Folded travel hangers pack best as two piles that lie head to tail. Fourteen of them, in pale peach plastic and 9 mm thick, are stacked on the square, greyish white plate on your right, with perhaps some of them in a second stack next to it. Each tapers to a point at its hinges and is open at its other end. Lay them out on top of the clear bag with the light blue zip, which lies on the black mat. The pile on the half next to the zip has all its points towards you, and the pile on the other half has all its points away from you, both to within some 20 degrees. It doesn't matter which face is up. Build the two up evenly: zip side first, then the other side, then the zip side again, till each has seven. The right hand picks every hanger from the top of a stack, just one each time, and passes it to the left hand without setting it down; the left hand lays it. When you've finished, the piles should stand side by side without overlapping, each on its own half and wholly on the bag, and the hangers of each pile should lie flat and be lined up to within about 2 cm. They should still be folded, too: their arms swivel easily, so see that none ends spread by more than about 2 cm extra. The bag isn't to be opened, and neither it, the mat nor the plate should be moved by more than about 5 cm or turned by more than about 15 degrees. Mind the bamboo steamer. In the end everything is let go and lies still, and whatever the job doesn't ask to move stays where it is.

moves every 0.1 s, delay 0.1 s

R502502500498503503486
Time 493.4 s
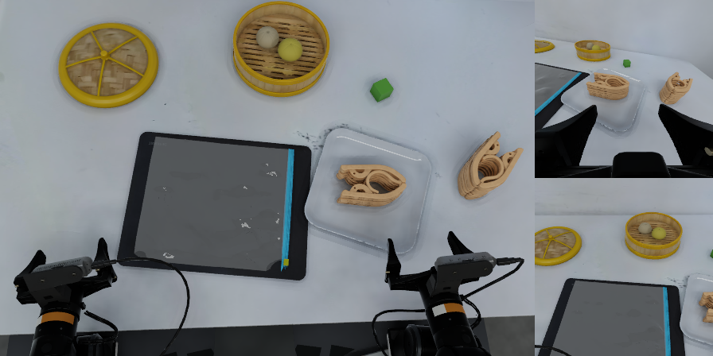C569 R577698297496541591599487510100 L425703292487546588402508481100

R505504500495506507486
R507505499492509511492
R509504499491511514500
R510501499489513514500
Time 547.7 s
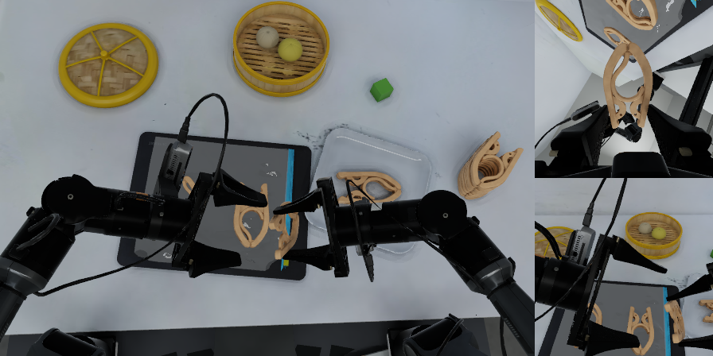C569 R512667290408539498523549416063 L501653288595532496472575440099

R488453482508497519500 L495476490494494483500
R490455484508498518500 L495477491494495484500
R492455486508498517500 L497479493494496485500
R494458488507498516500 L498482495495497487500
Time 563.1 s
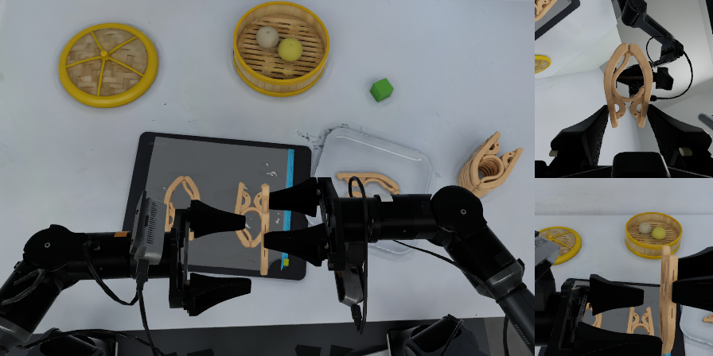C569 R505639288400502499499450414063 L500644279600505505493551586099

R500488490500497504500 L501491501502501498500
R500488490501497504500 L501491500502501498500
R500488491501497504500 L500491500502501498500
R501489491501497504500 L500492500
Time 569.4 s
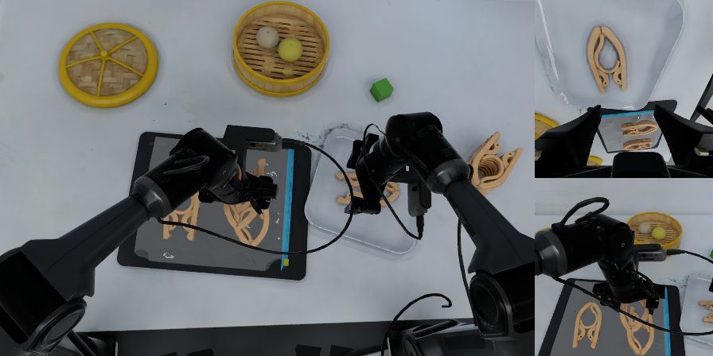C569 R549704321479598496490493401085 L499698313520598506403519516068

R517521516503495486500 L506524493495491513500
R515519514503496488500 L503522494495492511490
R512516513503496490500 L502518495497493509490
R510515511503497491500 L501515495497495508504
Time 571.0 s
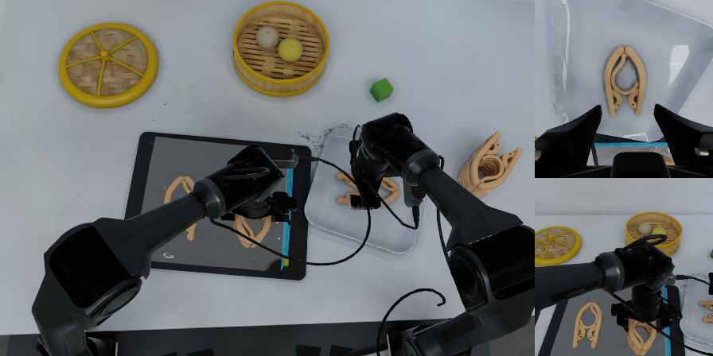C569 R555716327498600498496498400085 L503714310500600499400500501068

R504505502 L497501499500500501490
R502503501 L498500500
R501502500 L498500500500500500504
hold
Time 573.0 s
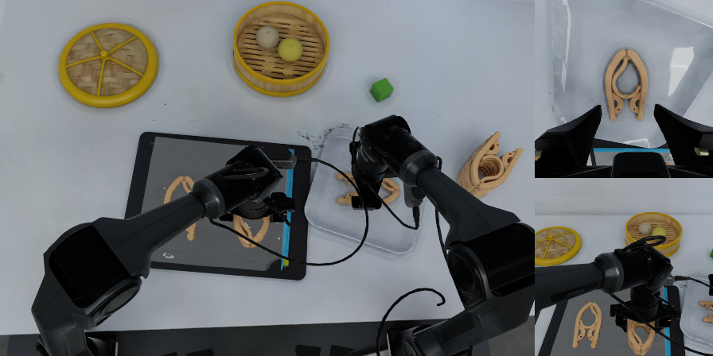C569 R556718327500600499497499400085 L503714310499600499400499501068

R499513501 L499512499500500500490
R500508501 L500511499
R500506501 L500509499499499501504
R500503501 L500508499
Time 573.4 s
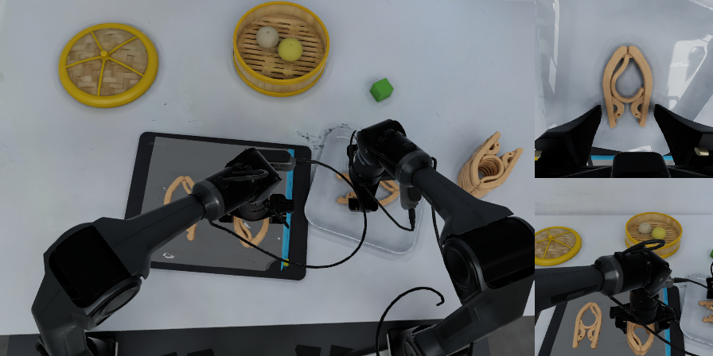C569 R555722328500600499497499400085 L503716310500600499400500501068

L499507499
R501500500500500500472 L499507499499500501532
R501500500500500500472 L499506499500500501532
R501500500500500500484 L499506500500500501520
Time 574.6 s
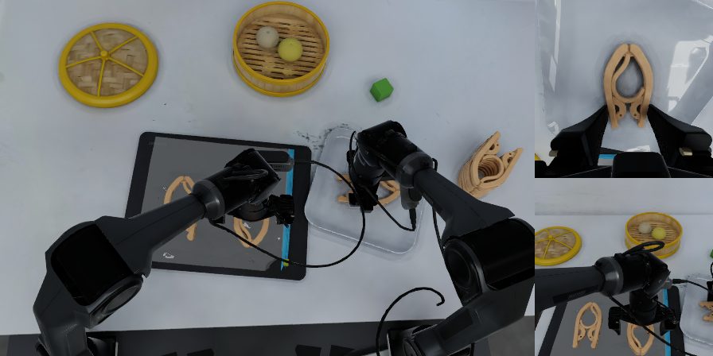C569 R555721327498600500500500400063 L502716310501600498400501499099

R474459487503492516500 L501456490494492483500
R470457483502490519500 L502453486493491481500
R464458480503489521500 L502450483492491479500
R460458478503488523500 L502448481492491478500
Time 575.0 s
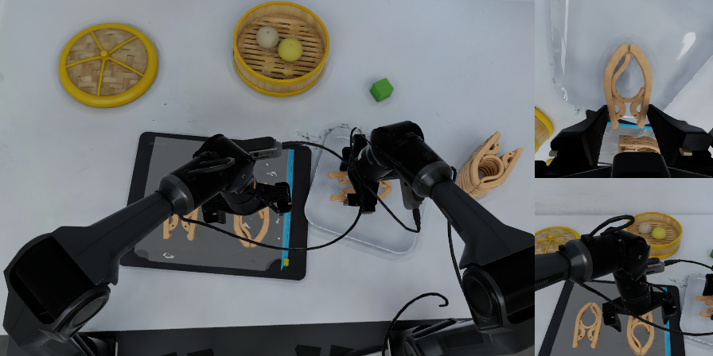C569 R547709324482598503508505400063 L503703308520598495403519488099

R458460476503489524500 L501447479492492477500
R457462473503488524500 L501447478492492477500
R457463470504488525500 L500448478492493476500
R458463469504488525500 L500449478492493476500
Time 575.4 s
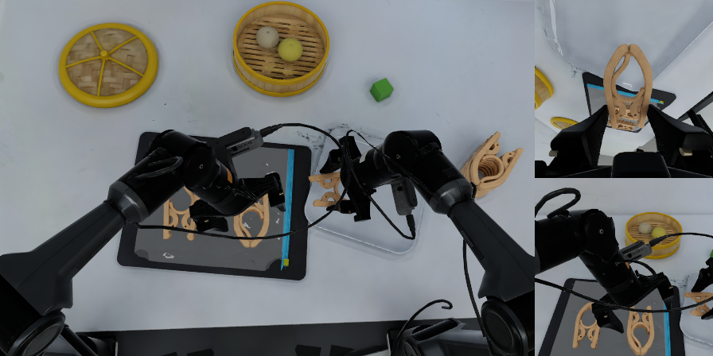C569 R535698317458591504517512402063 L503688303544589491412541475099

R460463469505489525500 L499451478493493475500
R462463470506489525500 L499451478493493475500
R465462470507490525500 L498453478493493475500
R467461470507491525500 L498453479494493475500
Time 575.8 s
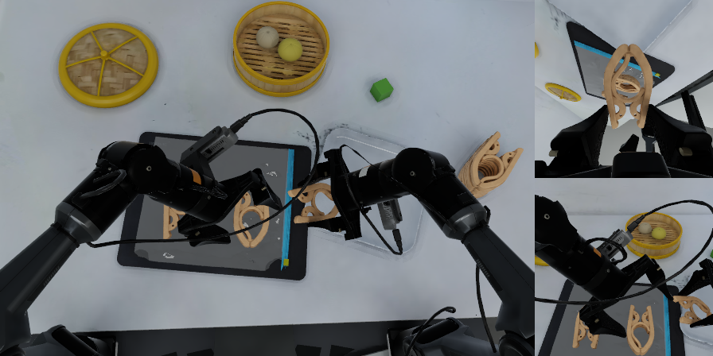C569 R524688307436577501524521405063 L502673297566574491429559462099

R470459471509492525500 L497455480494493475500
R472458473510492526500 L497457481494494475500
R476456474511493526500 L496459482493494475500
R478453474511493526500 L496460483493493475500
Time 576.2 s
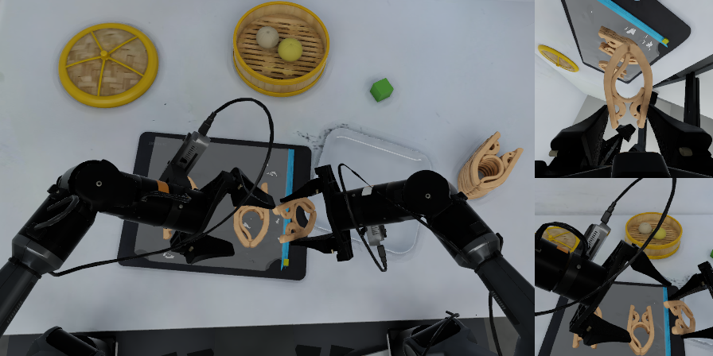C569 R516678297419558499526534410063 L501661291584554494451572451099

R482451476511494524500 L495463484492494476500
R485450478512495523500 L495466485493494477500
R489459483509496518500 L497473488495497482500
R491458484509497518500 L497476490495497483500
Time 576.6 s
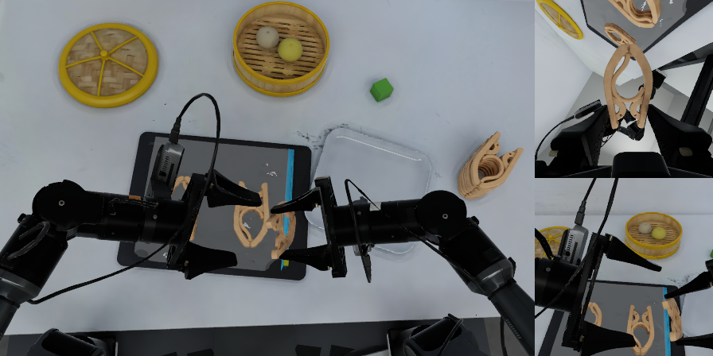C569 R511665290407538498522549416063 L500652288595532499474576440099

R492455484509497519500 L497476491494497482500
R494458486509497517500 L497479491494497484500
R495458487509497517500 L499480493495497485500
R496461488508498516500 L500482495495497486500
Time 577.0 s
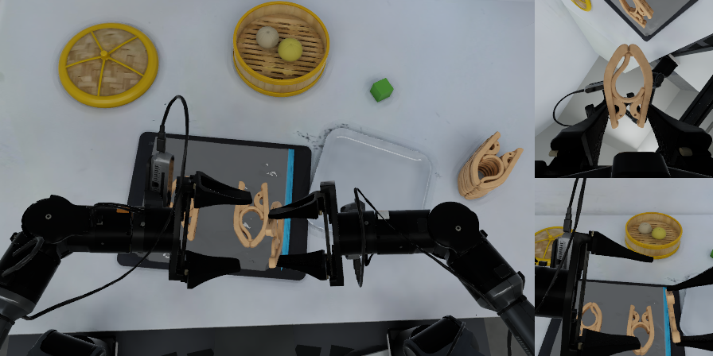C569 R508654286403522498515559421063 L499647286599517502489573433099

R497462488508498515500 L500483497496497487500
R498469490506498512500 L500486498498498489500
R499473492505499510500 L503488499500499493500
R499475494505499509500 L505490499501500496500
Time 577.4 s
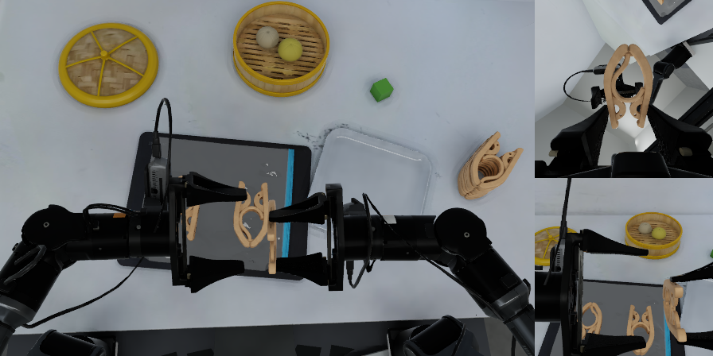C569 R507646283401511497509565425063 L499644286600506505499569428099

R499476494505499508500 L505492500502500497500
R500477495504500508500 L505492501502500497500
R500477495504500507500 L505492502502500497500
R500477495504500507500 L505493502
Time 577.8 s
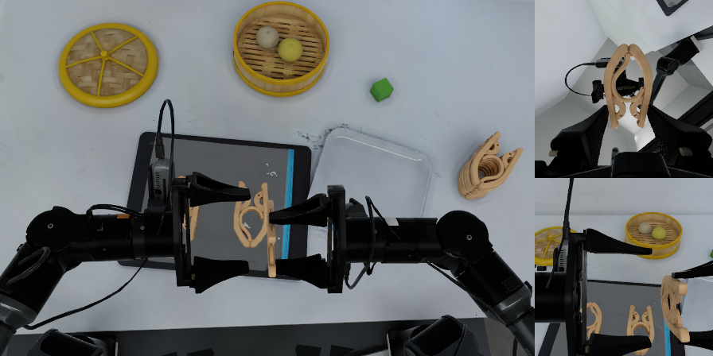C569 R507643282400506496507567426063 L501644286600505506500569428099

R500477495504500507500 L505493502
R500478496504500507500 L504492502
R501480497504500506500 L503491501
R501483497503500505500 L502491501502501498500
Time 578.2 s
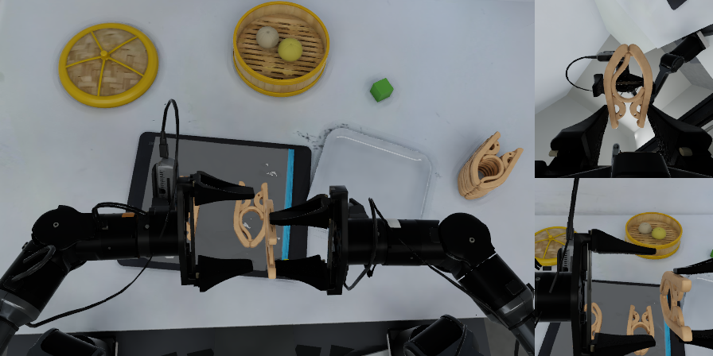C569 R507640281400503496505568427063 L502645286600506506501569427099

R501485497503500504500 L502491500502501498500
R501486497503499504500 L501491500502501497500
R501486498503499504500 L501492500502501497500
R501486498502500504500 L501493500
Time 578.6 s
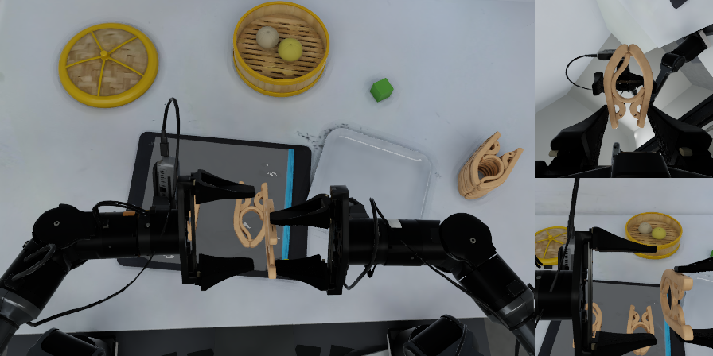C569 R507639281400502496504569428063 L502644287600505506501569428099

R501489497502499504500 L501494499
R501493497 L500496498
R500496498 L500498498
R500498498
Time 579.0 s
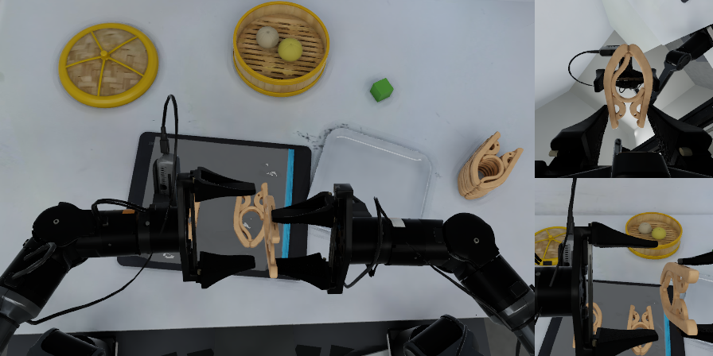C569 R507636281400499497502570429063 L502642287600503506502570429099

hold
hold
hold
hold
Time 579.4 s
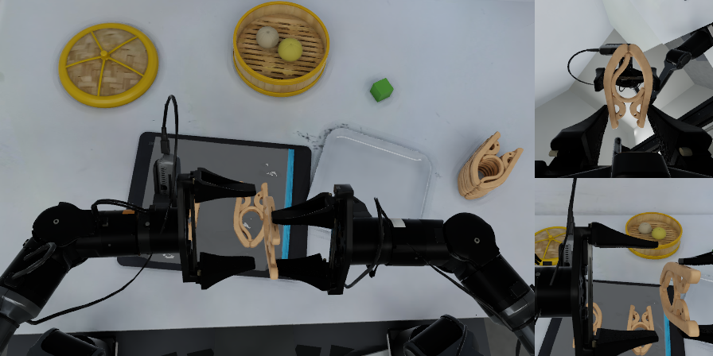C569 R507636280400498496502571429063 L502642286600503505502570429099

hold
L508502501499500501495
L515503503499500503495
L517504505499500503500
L516504507499499503500
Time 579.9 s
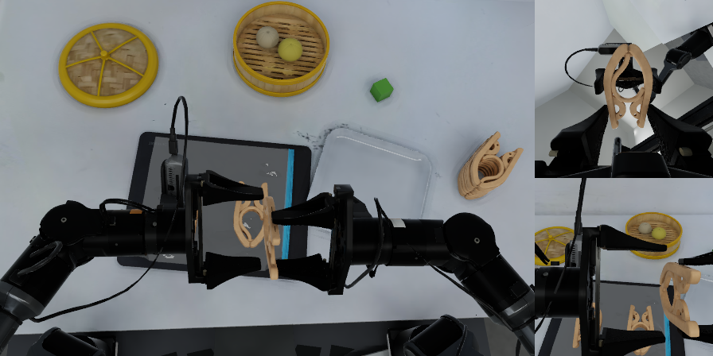C569 R507636280400498496502571429063 L505642286600504503500570429095

L511504506
L508503505
L504502504
L502502503
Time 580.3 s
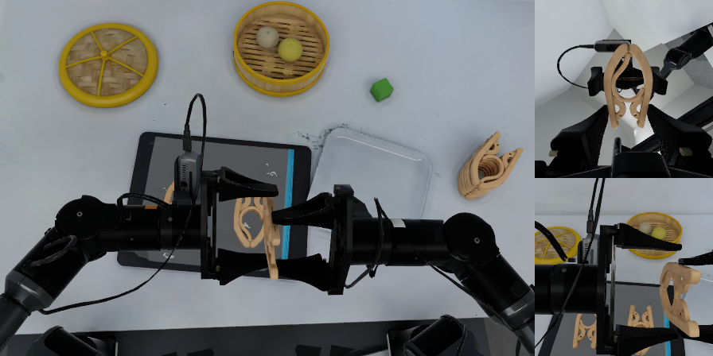C569 R507636280400498496502571429063 L509643287600506503498569428095

L501501503500498501467
L501501502500499501467
L501501502500499501481
L500501502499499501493
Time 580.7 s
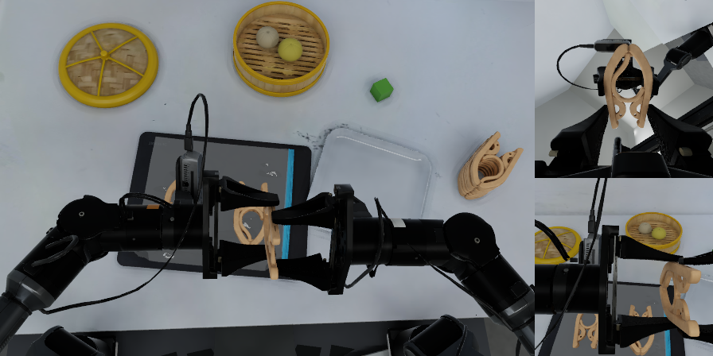C569 R507636280400498496502571429063 L509643287600506503498569428069

L500501502499499501493
L500501502499499501493
R500501500500500499523 L500501502
R500501500500500499523 L500501502500499500504
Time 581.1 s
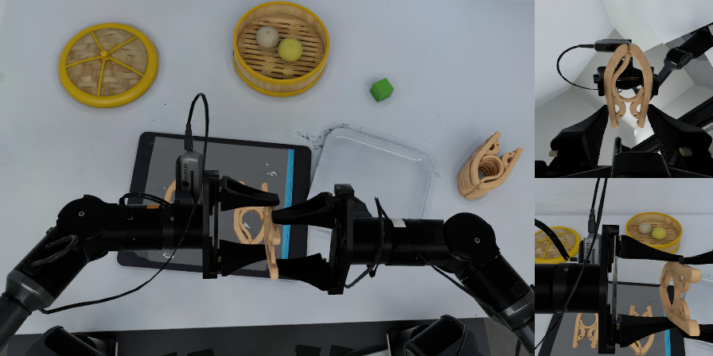C569 R507636280400498496502571429067 L509643287600506503498569428068

R504501500500500499514 L496501500
R508502500 L492500498501501500490
R516510508500503495500 L485503499503501503490
R522519517501506491500 L478507499505502506504
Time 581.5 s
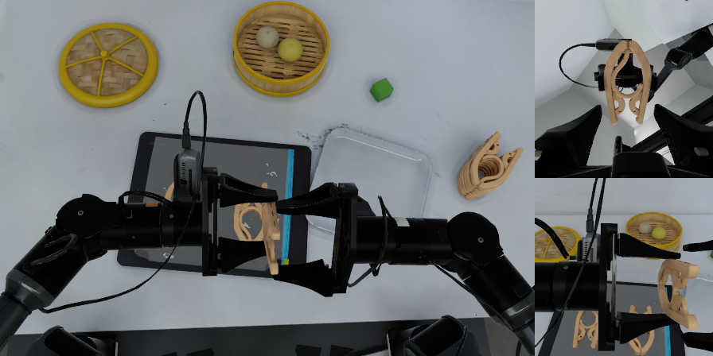C569 R509635281400498497501571430085 L508644289600507505499569427068

R523529523501508487500 L479512497506504509500
R522534525501508485500 L482516496507505511500
R519535524501507484500 L486516495507505511500
R519537525500507484500 L487518495507506512500
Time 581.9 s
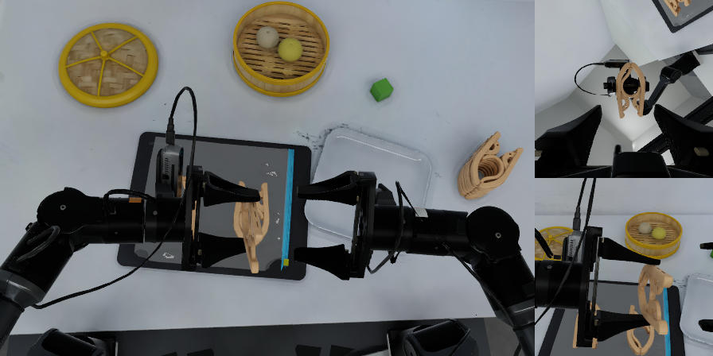C569 R516642288401510506503573432085 L502648290598517504490572431068

R519537526501507484500 L487521496507506512500
R520537528501507484500 L488523497508506513500
R515529521501504488500 L491518497506505510500
R517528521501504488500 L491519499506505510500
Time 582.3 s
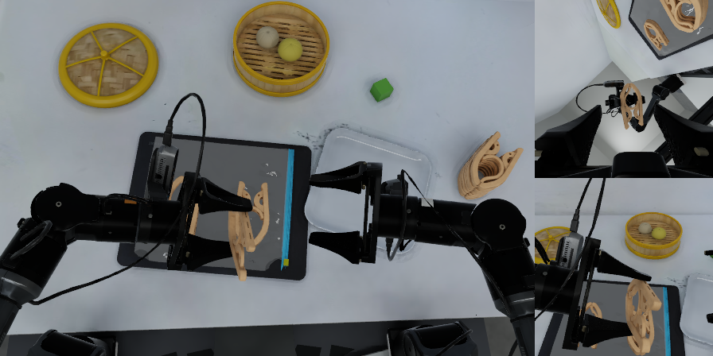C569 R522652296404525514509573433085 L498655289595531501477574437068

R520529522501504486500 L490521499505506511500
R524533525501505484500 L488524500506507513500
R519526519500503487500 L490519500505505510500
R521525519500503487500 L490519501505505510500
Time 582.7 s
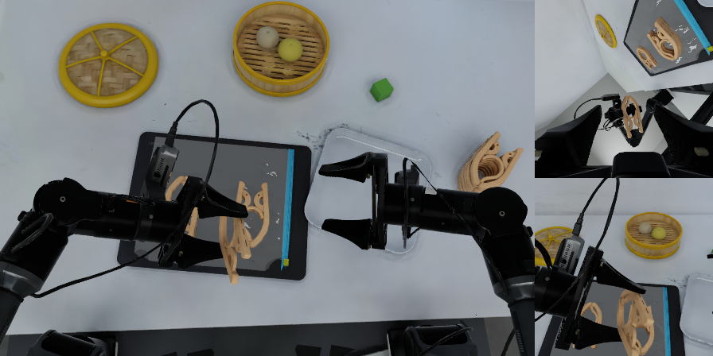C569 R528660303409537519516572433085 L496661290591542498464573442068

R526527520501503486500 L490520502505506511500
R530530522501504484500 L489523503505507514500
R524524516500503487500 L490518501504506511500
R526523516500502487500 L490518502504506511500
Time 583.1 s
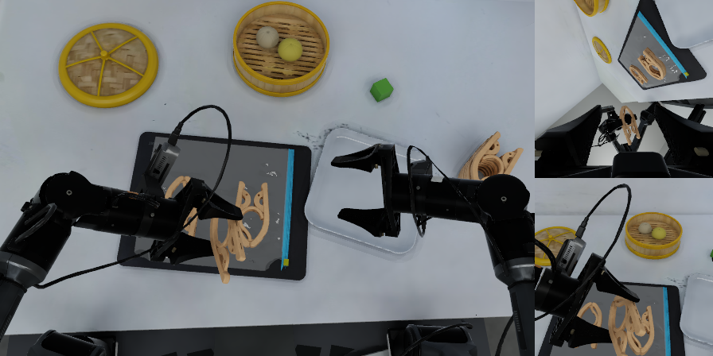C569 R535668309416549522523570433085 L493668291584554496452571448068

R531524518500502486500 L490519503504507511500
R536527520500502484500 L489522504504508513500
R528522514500502487500 L491517502503507510500
R529520512499501487500 L491517503503507511500
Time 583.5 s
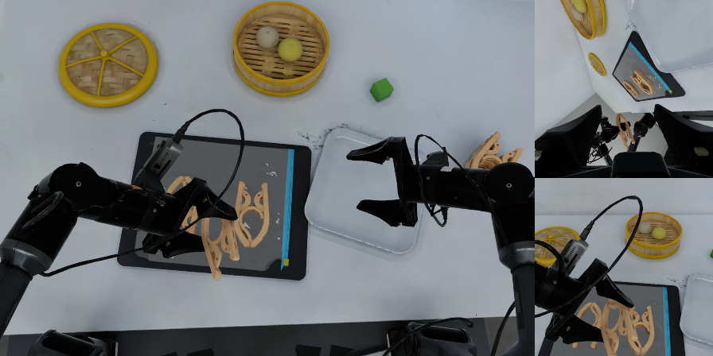C569 R544674315424560525531567432085 L490674293576564494441566453068

R534520514499501486500 L490518505504507512500
R540523516499501483500 L489521507504508513500
R531519511499500487500 L491516505503507510500
R532518510499500487500 L490516507504507510500
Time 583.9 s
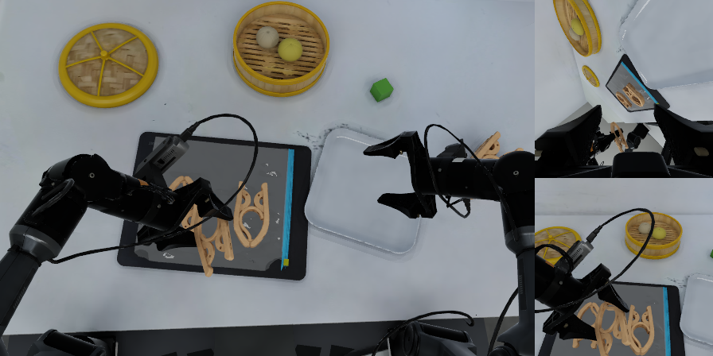C569 R554679319434570526539562432085 L487679296567574492430559459068

R537518511499500486500 L489518508504507511500
R543519513498500483500 L488520511505508513500
R534516509498500487500 L491516508503506511500
R535515508498499486500 L490516509504507511500
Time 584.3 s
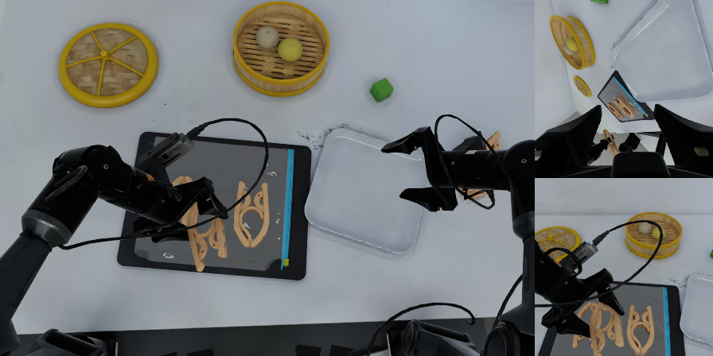C569 R564684323444579525547556432085 L484685299557582490421551466068

R539515509498499485500 L489517511504507511500
R545516511498498483500 L487520514505507513500
R536513508498499487500 L490516512504506510500
R537512507497498487500 L490515512505506510500
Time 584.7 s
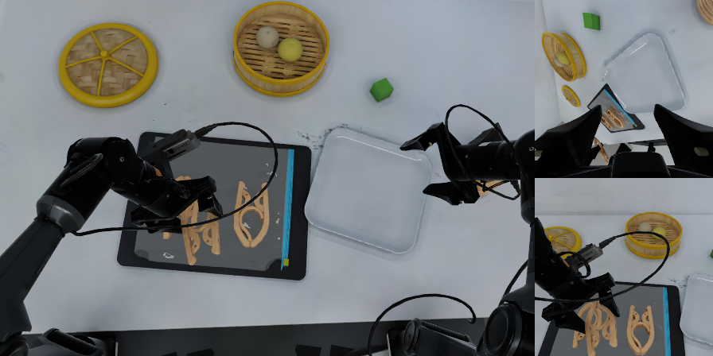C569 R575687326455586523556547432085 L481690302546588489413541473068

R540512507497498486500 L489517514505507511500
R546513508497497483500 L487519516506508513500
R537511505497498486500 L489515513504507510500
R538510506497498487500 L489514513504507511500
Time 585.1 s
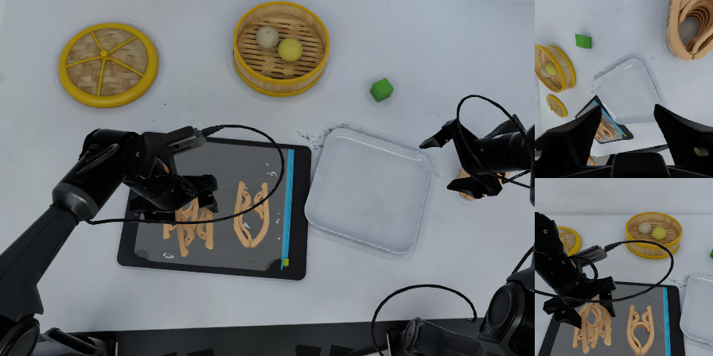C569 R586690329467592521563538432085 L477696306534594490407532480068

R542510507496497486500 L488515514505507511500
R547510508495496484500 L486518516506508513500
R538509504496497487500 L489514512505506510500
R538509504496497487500 L489514513504506511500
